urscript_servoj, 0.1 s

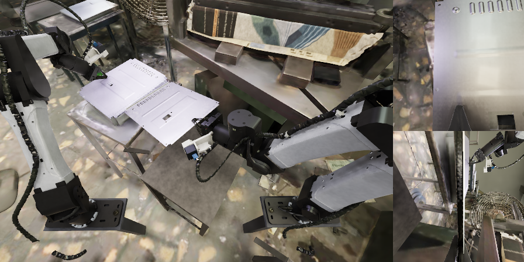R joints 53 89 20 54 5 -88, 250 -7 120, 65 71 -26, 18 19 97, 2. L joints 18 137 114 -45 30 53, 545 392 66, 46 -38 -80, -66 -75 -3, 0. Camera -84 -2 561, 56 -1 -83, -1 -100 1
servoj([0.9231, 1.5541, 0.3502, 0.9357, 0.0916, -1.5418]) # right
rq_move(250) # right
servoj([0.3069, 2.3893, 1.9897, -0.7822, 0.5270, 0.9268]) # left
rq_move(255) # left

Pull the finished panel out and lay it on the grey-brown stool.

servoj([0.9404, 1.5084, 0.3261, 0.9307, 0.1394, -1.5523]) # right
rq_move(255) # right
servoj([0.3075, 2.4050, 1.9613, -0.8048, 0.4827, 0.9251]) # left
rq_move(254) # left
